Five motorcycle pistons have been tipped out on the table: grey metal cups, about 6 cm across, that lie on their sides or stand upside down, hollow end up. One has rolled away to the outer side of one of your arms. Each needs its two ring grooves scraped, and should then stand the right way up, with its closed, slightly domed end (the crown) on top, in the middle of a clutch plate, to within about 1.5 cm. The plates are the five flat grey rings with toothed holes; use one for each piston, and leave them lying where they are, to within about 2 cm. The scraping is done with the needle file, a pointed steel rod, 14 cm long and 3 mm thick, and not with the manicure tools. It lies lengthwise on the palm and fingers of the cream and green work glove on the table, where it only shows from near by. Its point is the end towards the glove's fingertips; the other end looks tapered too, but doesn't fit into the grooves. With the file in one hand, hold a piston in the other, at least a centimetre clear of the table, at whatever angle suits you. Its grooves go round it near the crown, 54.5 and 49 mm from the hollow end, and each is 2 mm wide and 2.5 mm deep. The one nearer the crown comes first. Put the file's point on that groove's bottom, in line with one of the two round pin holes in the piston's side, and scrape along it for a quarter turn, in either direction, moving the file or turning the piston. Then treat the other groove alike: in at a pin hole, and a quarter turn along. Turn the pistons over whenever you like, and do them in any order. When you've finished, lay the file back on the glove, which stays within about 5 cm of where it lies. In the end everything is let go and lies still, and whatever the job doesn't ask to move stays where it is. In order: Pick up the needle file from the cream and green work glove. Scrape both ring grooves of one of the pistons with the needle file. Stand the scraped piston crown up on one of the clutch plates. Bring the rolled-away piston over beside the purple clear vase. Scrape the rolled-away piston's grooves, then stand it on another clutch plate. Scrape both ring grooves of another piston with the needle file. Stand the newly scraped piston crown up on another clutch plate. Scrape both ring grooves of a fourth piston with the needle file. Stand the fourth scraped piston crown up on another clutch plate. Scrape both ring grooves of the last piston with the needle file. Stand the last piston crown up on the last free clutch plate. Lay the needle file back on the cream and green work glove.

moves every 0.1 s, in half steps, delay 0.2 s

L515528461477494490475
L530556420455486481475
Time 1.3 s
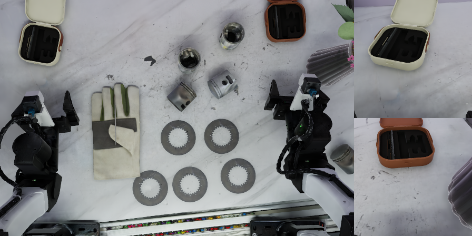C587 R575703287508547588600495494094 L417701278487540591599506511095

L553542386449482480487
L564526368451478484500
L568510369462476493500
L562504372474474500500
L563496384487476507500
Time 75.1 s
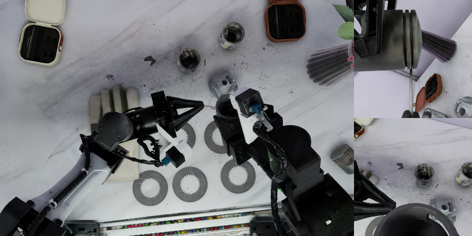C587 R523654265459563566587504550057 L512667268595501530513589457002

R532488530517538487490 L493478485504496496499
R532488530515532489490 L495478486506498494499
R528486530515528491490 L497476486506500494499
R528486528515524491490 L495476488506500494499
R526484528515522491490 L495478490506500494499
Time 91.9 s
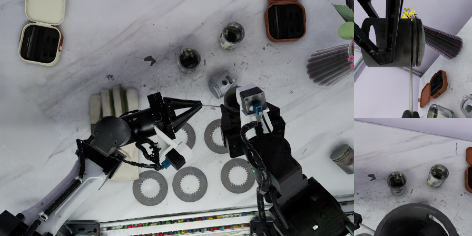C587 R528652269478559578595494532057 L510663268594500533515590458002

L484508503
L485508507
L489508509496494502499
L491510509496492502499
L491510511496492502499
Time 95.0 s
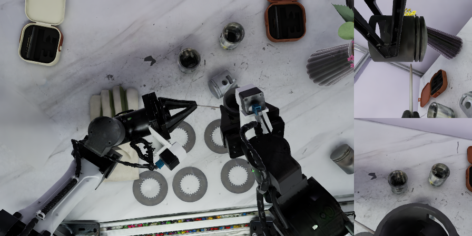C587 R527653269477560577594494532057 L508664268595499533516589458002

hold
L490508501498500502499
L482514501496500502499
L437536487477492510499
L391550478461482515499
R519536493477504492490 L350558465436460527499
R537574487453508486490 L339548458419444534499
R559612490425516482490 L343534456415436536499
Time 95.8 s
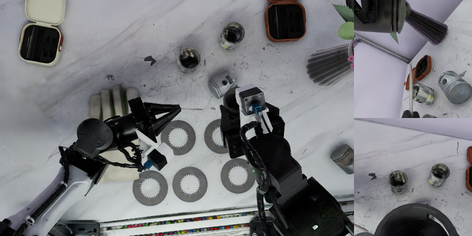C587 R527653269478560577594494532057 L493673265590514541513582445002

R575642490407522481490 L343542456411432535499
R579648488397528484490 L362544465419438530499
R576644482394530492490 L382524475434446525499
R572632475396534498490 L419496488459462515499
R571624469396538502490 L446476498477474506499
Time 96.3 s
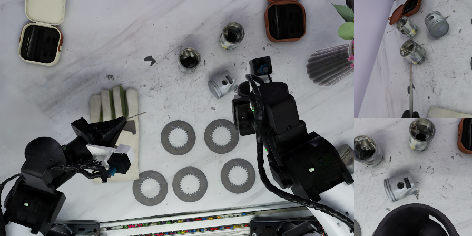C587 R541672276497589545598495517057 L465673259564548560526560424002

R566620471399540506490 L472476500490486501499
R562616475401542511490 L486474501496492498499
R548610476419536510490 L492474501500494496499
R536600473437528509490 L496470504504496496499
R515574455453516508490 L496466506506496496499
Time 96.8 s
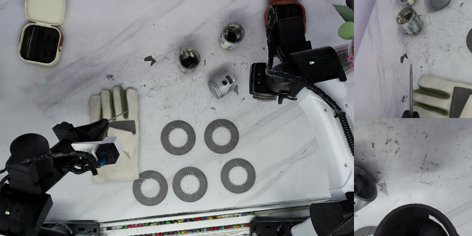C587 R556695287501600499600499490057 L459673258556558559530552420002

R502552446463508505490 L498466506506496496499
R494528445471504506490 L498468506506496496499
R492520447473502506490 L498478502
R492518445473502506490 L498492500
R494518443474502504490
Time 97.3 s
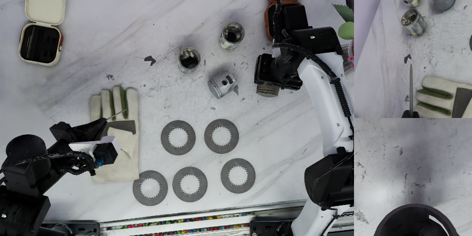C587 R559703288499600491599499484057 L459669259556555562533554422002

R494518443472502504490
R494518443472502504490
R496516448474502504490
R498512454478502502490
R499508466484502501490
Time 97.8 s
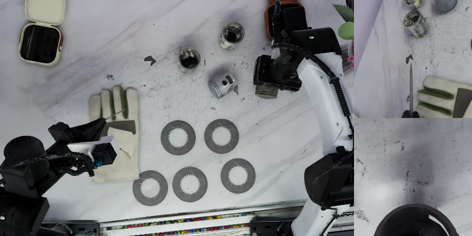C587 R559705285497599486599500484057 L459669259556555562533553422002

R502502480490500499490
R501498492
hold
hold
R500498504
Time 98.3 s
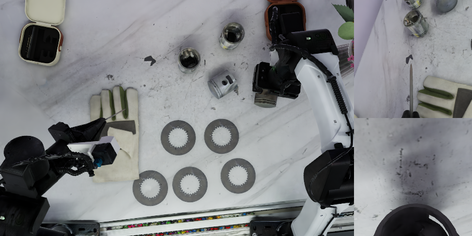C587 R559706280497598478599499483057 L459669259556555562533553422002

R500498506
R500498506
R500496506
R500498506
R500498506
R500498504
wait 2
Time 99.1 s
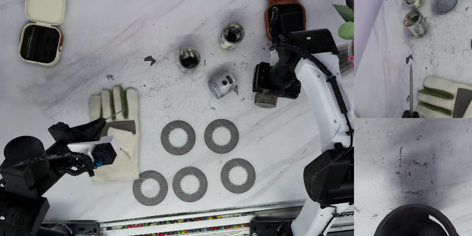C587 R559706281497598479599500483057 L459669259556555562533553422002

R500510504502500500490
R499520508504500500490
R500528506
R500532500
R500530494498500500490
R502524494
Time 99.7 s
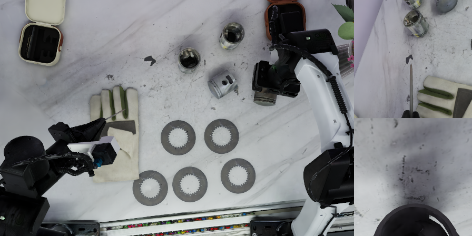C587 R558707282496598481599500483057 L459669259556555562533553422002

R500518494
R500514494
R502512494496500500529
R500510494498500500529
R500508494498500500526
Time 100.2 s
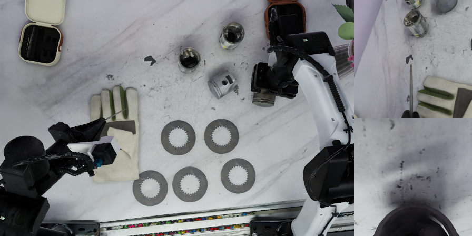C587 R558709282497598480599500483059 L459669259556555562533553422002

R502508494
R500508496
R500506500
hold
R501494514510500499500
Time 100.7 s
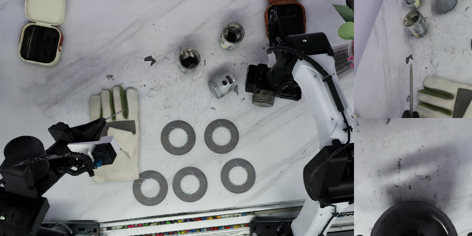C587 R559710281497598479599500483085 L459669259556555562533553422002

R502488526520502496500
R501474542547502492500
R500452558571504489500
R499434564597504487500
R498424578615506487500
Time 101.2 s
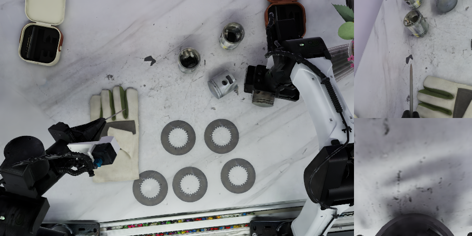C587 R559713280499599488599499483085 L459669259556555562533553422002

R501430572619508485500
R501432572621510485500
R500424574625510487500
R500410574629510490500
R499400568631512492500
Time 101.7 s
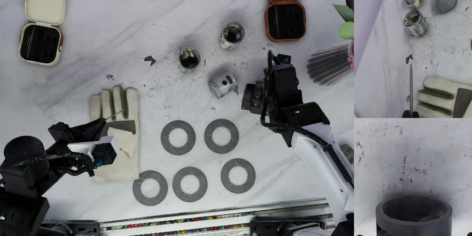C587 R558710279508590542599498485085 L459669259556555562533553422002

R497392560631512494500
R496412548613510495500
R499430536599508495500
R502466522569506495500
R503490508542504495500
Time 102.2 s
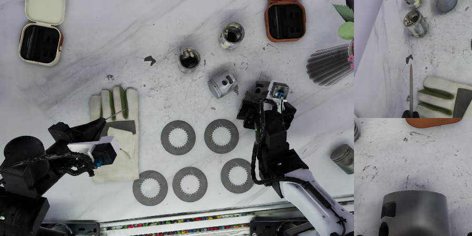C587 R558710279513556582599498485085 L459669259556555562533553422002

R501466518534504501500
R501464518524504500500
R503464516518504501500
R501466514516504501500
R501468514516504501500
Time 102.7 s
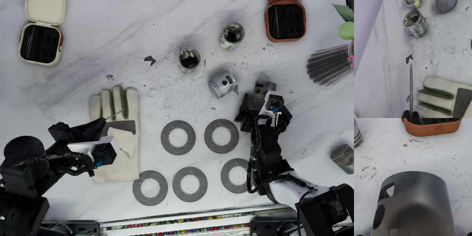C587 R558713279515546588599497485085 L459669259556555562533553422002

R501470514516504501500
R501474512514502503500
R501482508508502503500
R502490504
R502496500
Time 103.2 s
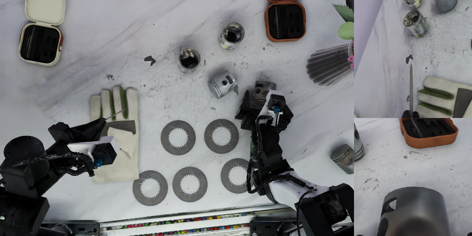C587 R558709281515540590599499484085 L459669259556555562533553422002

hold
hold
R500498500500500500460
R500498500500500500460
R500498500500500500460
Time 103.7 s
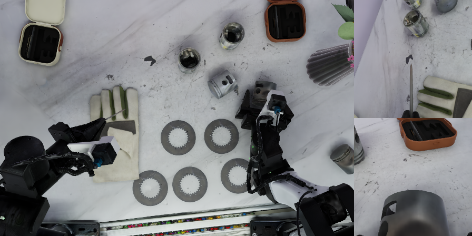C587 R558709281516540590599498483067 L459669259556556562533553422002

R500498502500500500460
R500498500500500500460
R500498502500500500460
R506506476479496492490
R510514451455494485490
